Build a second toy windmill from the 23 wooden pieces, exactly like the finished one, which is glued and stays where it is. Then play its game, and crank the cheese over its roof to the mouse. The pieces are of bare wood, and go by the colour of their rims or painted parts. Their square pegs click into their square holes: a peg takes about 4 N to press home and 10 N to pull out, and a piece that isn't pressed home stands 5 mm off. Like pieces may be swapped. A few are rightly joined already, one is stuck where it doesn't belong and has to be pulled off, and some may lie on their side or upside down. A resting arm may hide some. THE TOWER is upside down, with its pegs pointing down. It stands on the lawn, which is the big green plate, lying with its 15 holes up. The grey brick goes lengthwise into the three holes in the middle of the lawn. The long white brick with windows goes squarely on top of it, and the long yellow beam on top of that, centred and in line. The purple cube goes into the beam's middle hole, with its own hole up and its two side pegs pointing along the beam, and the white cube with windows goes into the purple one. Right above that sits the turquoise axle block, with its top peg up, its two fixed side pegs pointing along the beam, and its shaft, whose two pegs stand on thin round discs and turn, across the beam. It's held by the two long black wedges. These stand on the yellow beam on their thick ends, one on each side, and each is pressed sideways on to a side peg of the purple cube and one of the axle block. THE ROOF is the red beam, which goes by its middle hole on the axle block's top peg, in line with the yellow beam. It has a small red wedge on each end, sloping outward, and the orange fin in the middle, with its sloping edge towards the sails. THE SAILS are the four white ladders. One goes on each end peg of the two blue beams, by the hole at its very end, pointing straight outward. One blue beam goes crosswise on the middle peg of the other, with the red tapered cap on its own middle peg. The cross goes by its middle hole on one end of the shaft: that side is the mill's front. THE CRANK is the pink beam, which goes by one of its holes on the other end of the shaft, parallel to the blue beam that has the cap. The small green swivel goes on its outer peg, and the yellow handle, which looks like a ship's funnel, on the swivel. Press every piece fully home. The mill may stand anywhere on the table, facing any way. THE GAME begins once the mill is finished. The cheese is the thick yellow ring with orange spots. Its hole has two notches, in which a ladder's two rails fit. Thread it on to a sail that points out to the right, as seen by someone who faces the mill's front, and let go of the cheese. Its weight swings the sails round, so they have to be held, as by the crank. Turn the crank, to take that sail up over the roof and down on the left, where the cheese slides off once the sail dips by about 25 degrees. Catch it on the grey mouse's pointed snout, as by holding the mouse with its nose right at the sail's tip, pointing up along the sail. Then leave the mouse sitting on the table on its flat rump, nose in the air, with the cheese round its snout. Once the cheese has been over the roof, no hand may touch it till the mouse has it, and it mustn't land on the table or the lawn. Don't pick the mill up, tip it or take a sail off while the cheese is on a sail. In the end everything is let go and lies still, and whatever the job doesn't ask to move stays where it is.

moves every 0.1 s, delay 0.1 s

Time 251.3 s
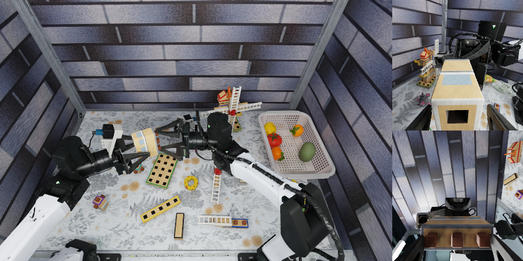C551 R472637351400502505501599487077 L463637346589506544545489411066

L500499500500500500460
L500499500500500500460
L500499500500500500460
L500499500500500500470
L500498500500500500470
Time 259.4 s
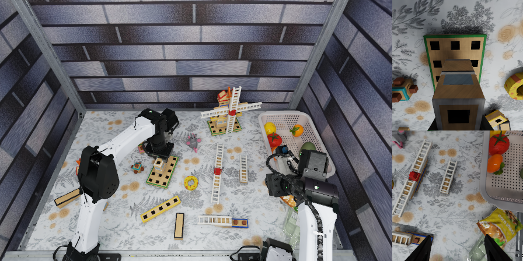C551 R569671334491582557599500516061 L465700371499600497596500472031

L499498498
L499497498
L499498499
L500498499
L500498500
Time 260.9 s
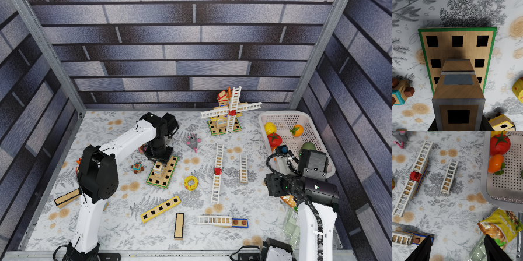C551 R568671334490582557599500517061 L464705369498600495596501472031

L501497502504499497490
L500497502503499498490
L500497501503499498490
L500497501503499498490
L500497501502499498490
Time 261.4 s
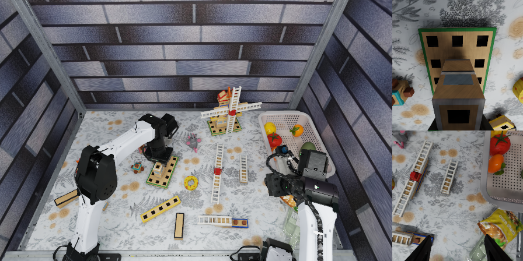C551 R568671334490582557599500517061 L464705369499600497596500472031

L500496501
L500496501
L500496501
L500496501
L500497501
L500497501
L500497501
L500496501
L500496501
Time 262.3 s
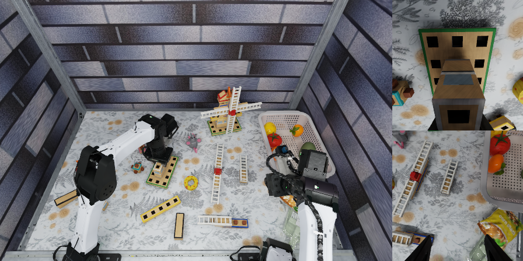C551 R568671334490582557599500517061 L464705369499600497596500472031

L500496501
L500497500
L500497500
L500496500
L500496500
L500496500
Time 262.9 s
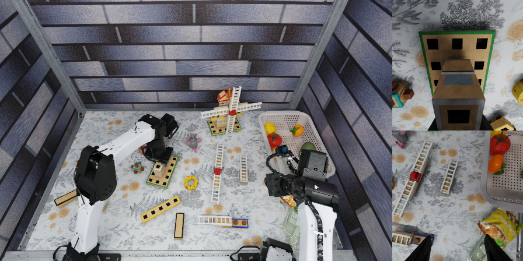C551 R568671334490582557599500517061 L464705369499600498596500473031

L500496500
L500496500
L500496500
L500496499
L500496499
L500496499
L500495499
L500495500
L500495499
L500495500
L500495499
L500495499
L501495499
L500495499
L500495499
L500495500
L500495499
L500495499
L500495499
L500495499
L500495499
L500495499
L500497500
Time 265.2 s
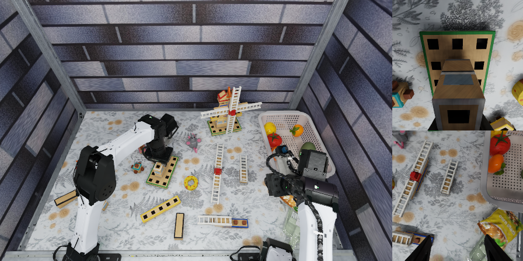C551 R568671334490582557599500517061 L464705369500600499596500473031

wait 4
L500502500
L500502500
L500503500
L500504500
L500504500
L500505500
L500505501
L500506501
L501506501
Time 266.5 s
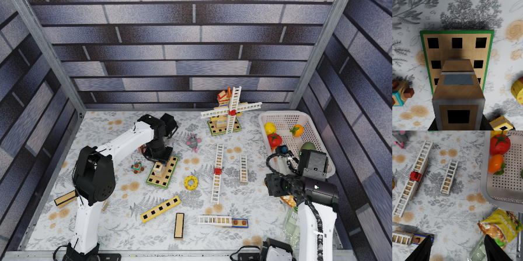C551 R568671334490582557599500517061 L464705369500600499596500473031

L501506501
L501505501
L501504502
L501504502
L501504502
L501504501
L501504502
L501504502
L500504502
L501504501
L501504501
L501504501
L501504502
L501496502
L501488503
L501488503
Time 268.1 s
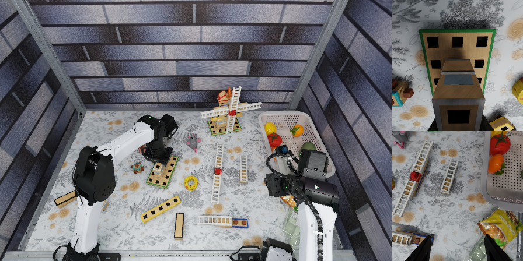C551 R568671334490582557599500517061 L464705369500600498596500473031

L502491504
L500497501
hold
hold
hold
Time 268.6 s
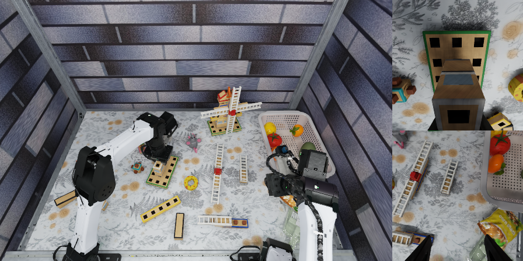C551 R568671334490582557599500517061 L464702369500600499596500473031

L501499502
L501500502
L501501501
L500503500
L500504500
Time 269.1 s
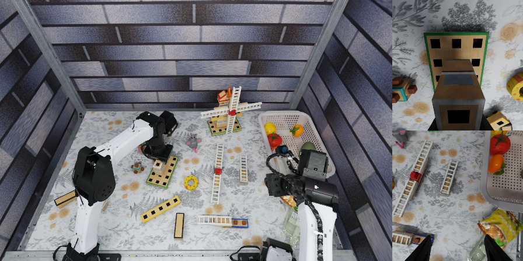C551 R568671334490582557599500517061 L464701370500600499596500473031

L500504500
L500504500
L499503500
L499502499
L499505499
L499508500
L499511500
L499511500
L499511499
L499509500
L499509500
L499509499
L499509499
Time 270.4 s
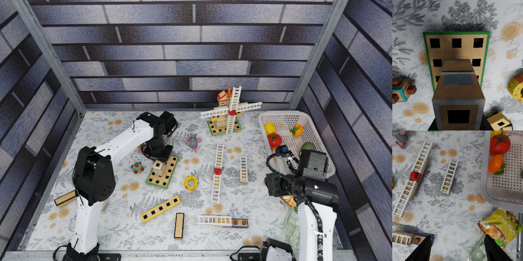C551 R568671334490582557599500517061 L464702369500600499596500473031

L499508499
L499508499
L499508499
L499508499
L499508499
L499508499
L499507499
L499505500
L500503500
L500502500
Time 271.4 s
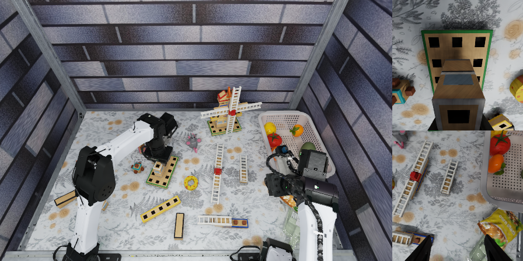C551 R568671334490582557599500517061 L464703369500600499596500473031

L499502500
L499502500
L499502500
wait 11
L500502500
L501503501
L501503501
hold
hold
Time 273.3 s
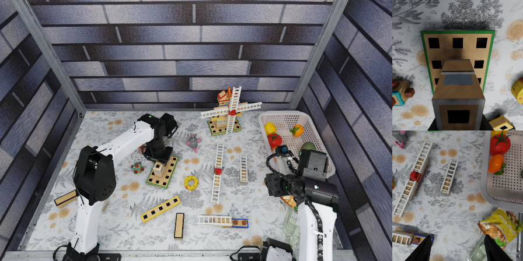C551 R568671334490582557599500517061 L464705369500600498596500473031

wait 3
L501501502
L501501502
L501502502
L501501501
L501501501
hold
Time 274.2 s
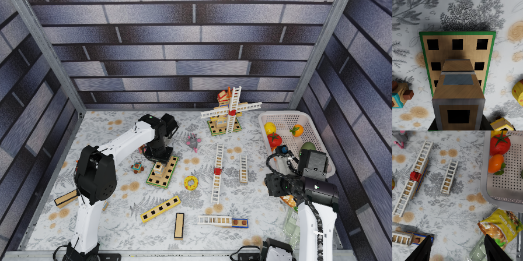C551 R568671334490582557599500517061 L464705370499600498596500473031

L501502501
L501502501
L501503501
L501502501
L501501501
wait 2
L501504501
L501506501
L499511499499500501490
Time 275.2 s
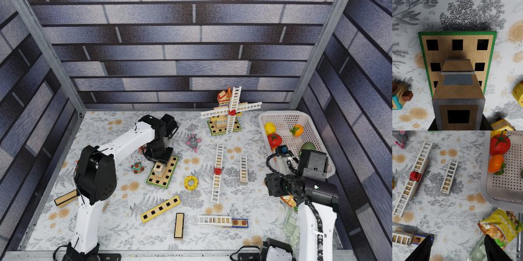C551 R568671334490582557599500517061 L464707370500600498596500473031

L498514497497500502490
L497520494495500503490
L495526492494500504490
L494532489492500505490
L492538487490500506490
L491543484488500507490
L489548482487500508490
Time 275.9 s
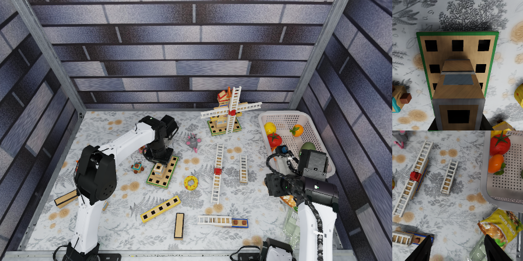C551 R568671334490582557599500517061 L464708369499600497596500473031

L500500500500500500490
L500500500
hold
L500502499
L500501499
L500500499
L500500500
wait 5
L501497501
L501495501
L500495501
L500495500
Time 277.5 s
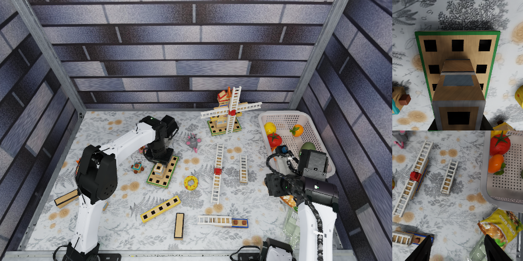C551 R568671334490582557599500517061 L464708370499600497596500473031

L500495499
L500495499
L500495499
L500495499
L500495500
L500495499
L500495500
L500496500
L500496500
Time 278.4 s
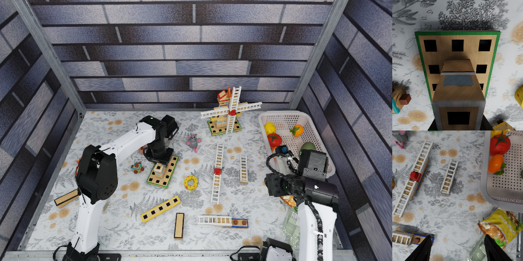C551 R568671334490582557599500517061 L464708370499600497596500473031

L500496500
L500496500
L500496500
L500496500
L500496500
L500496500
L500496500
L500497500
L500497501
L500497501
L500490500
L500484500
L501473498501503499490
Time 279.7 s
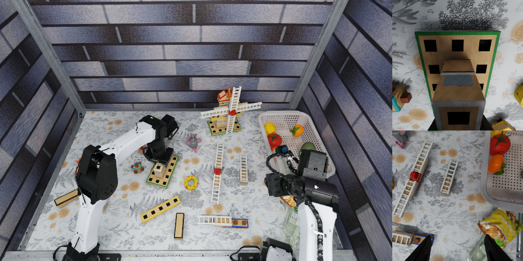C551 R568671334490582557599500517061 L464706370499600497596500473031

L501465497501505500490
L504470486500518500490
L507478477500530501490
L507489473499534502490
L507491474500533501490
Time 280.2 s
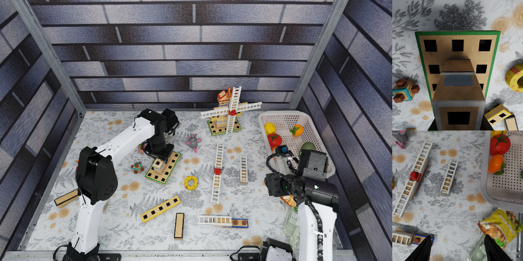C551 R568671334490582557599500517061 L467699367499600497589499454031

L503496484501524500490
L499502492502517499490
L499505498503510499490
L500505501504506498490
L501499502504503498490
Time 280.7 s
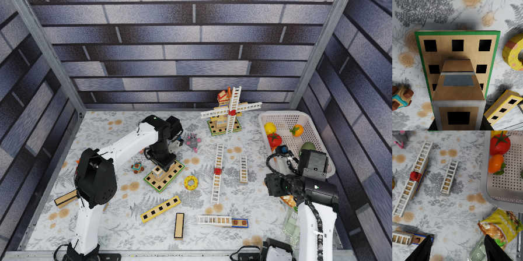C551 R568671334490582557599500517061 L467702362497600494578499437031

L501495502504502498490
L501492502504502498490
L500492501504501498490
L500492501504501499490
L500492500504501499490
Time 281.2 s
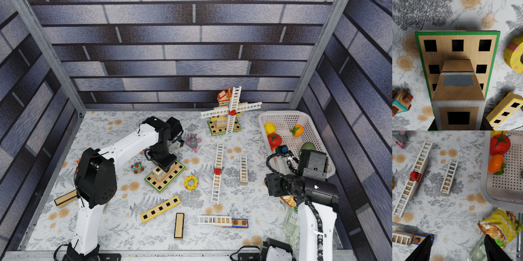C551 R568671334490582557599500517061 L468703363498600495577499436031

L499492500503501499490
L499492500503501499490
L499492499503501499490
L499492499503501499490
L499492499503501499490
L499492500503501499490
L499492499503501499490
L499493500503501499490
L499494500503501499490
L500494500
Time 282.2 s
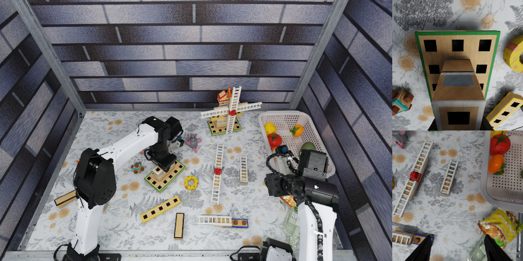C551 R568671334490582557599500517061 L468703363498600496577499436031

L500494500
L500494500
L500494500
L500494500
L499494500
L500494500
L500494500
L500496500
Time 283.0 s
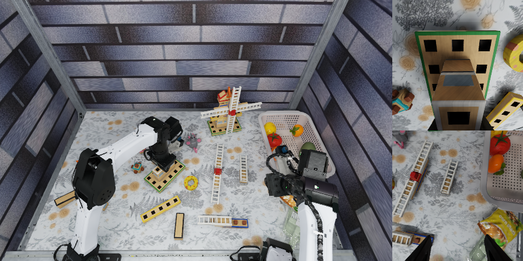C551 R568671334490582557599500517061 L468702363498600496577499436031

L500496500
L500496500
L500496500
L500496500
L500496500
L500497500
L501498500
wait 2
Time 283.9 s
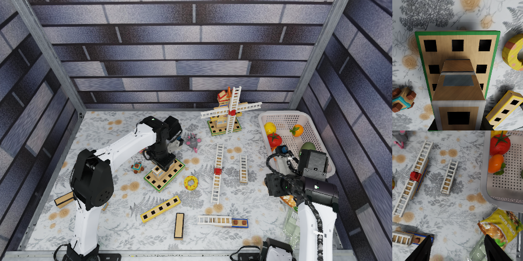C551 R568671334490582557599500517061 L467701363499600498577500436031

hold
L501507500
L501512500
L500515500
L501514501
L501510502
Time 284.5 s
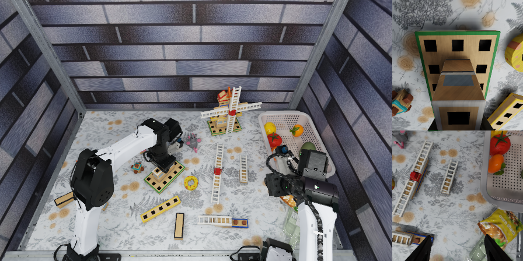C551 R568671334490582557599500517061 L467704362498600497576500436031

L502509503
L502509502
L501510502
L500512501
L500509501
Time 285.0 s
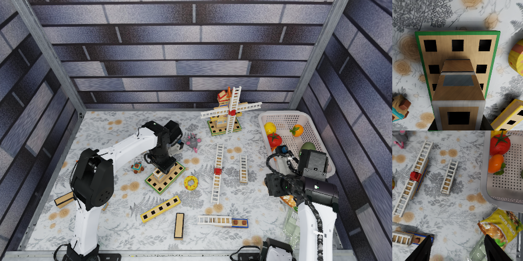C551 R568671334490582557599500517061 L467707362499600498576500435031

L501507501
L501505501
L500504501
L500504500
L500504500
